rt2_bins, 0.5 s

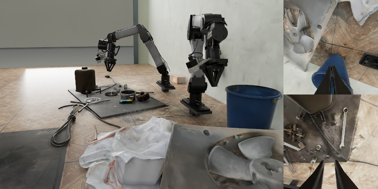R 399 -412 143, 16 5 -99, 32 -95 0, 28. L 51 499 220, 3 30 -95, 14 -95 -29, 5. Camera 506 1255 410, -20 -94 -27, -98 21 0

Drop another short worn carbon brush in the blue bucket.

0 128 128 128 128 128 128 175 69 132 126 129 137 163 253
